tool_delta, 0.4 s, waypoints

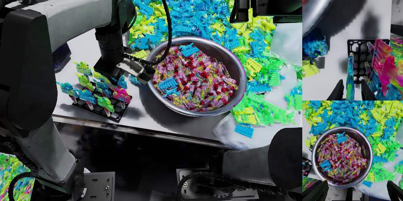R 230 268 366, -2 87 49, 100 0 4, 93. L -86 484 363, -1 100 0, -37 0 -93, 30. Camera 585, 3 86 51, 100 -3 0

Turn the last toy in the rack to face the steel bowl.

R500500500 L489509429502500500501
